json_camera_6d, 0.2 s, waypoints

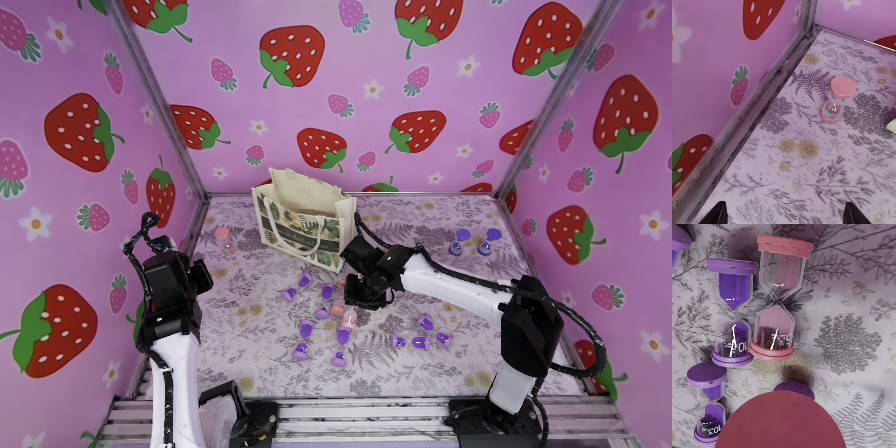R 46 203 816, -31 52 80, 94 27 19, 35. L -358 113 746, -37 -23 90, 89 -38 26, 61. Camera 880, 0 -64 -77
{"right": {"position": [0.046, 0.203, 0.816], "rotation": [0.111, -0.813, 0.572, 0.945, 0.265, 0.193], "gripper": 0.035}, "left": {"position": [-0.358, 0.113, 0.746], "rotation": [-0.279, -0.897, -0.343, 0.888, -0.377, 0.264], "gripper": 0.061}}

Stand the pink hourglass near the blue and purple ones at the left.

{"right": {"position": [-0.026, 0.169, 0.815], "rotation": [-0.013, -0.955, 0.295, 0.907, 0.113, 0.406], "gripper": 0.000}, "left": {"position": [-0.356, 0.144, 0.667], "rotation": [-0.370, -0.903, -0.217, 0.848, -0.424, 0.319], "gripper": 0.062}}
